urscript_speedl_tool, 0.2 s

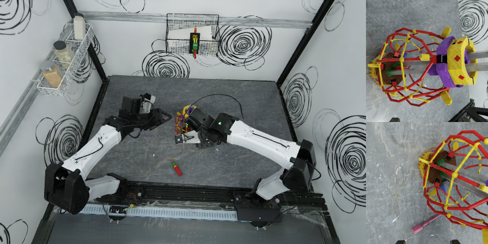R 77 729 408, -14 90 42, -18 -44 88, 39. L -67 702 476, 74 53 42, 63 -77 -14, 50. Camera 930, 1 84 55, 100 -1 0

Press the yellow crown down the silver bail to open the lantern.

speedl(in_tool([-0.076, -0.013, 0.026, -0.10, 0.14, 0.68]), a=5) # right
rq_move(144) # right
speedl(in_tool([0.012, 0.040, 0.022, -0.06, 0.09, 0.74]), a=5) # left
rq_move(114) # left
